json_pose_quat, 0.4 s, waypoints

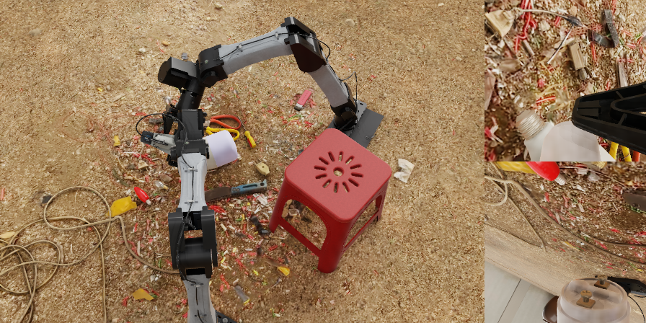R 339 -2 160, -7 78 -62, -80 -41 -43, 59. L 323 11 162, 55 -32 -77, 18 -85 49, 38. Camera -252 659 1452, 27 -46 -85, -86 -50 0
{"right": {"position": [0.339, -0.002, 0.160], "rotation": [0.375, -0.809, 0.392, 0.225], "gripper": 0.059}, "left": {"position": [0.323, 0.011, 0.162], "rotation": [0.219, 0.927, 0.160, 0.260], "gripper": 0.038}}

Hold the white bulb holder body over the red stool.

{"right": {"position": [0.338, -0.005, 0.147], "rotation": [0.359, -0.810, 0.409, 0.221], "gripper": 0.058}, "left": {"gripper": 0.028}}
